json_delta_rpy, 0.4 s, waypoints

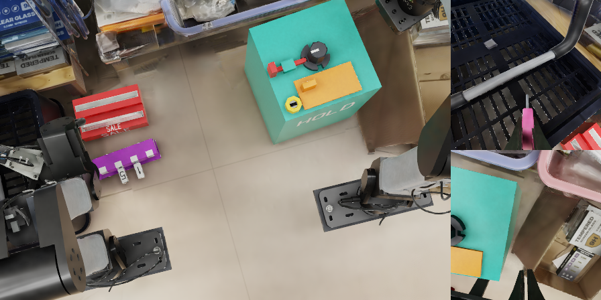R 292 -330 322, 13 5 -99, 34 -94 0, 5. L 220 371 176, 39 68 -62, 88 -47 4, 9. Camera -8 36 1157, 16 -4 -99, -23 -97 0

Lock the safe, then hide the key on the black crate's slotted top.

{"right": {"position": {"x": 0.1, "y": 0.0, "z": -0.3}, "rotation": {"roll": -0.3, "pitch": 0.4, "yaw": -0.2}, "grip": 0.05}, "left": {"position": {"x": -8.7, "y": 3.3, "z": -4.8}, "rotation": {"roll": 1.2, "pitch": 2.3, "yaw": 0.2}, "grip": 0.00}}
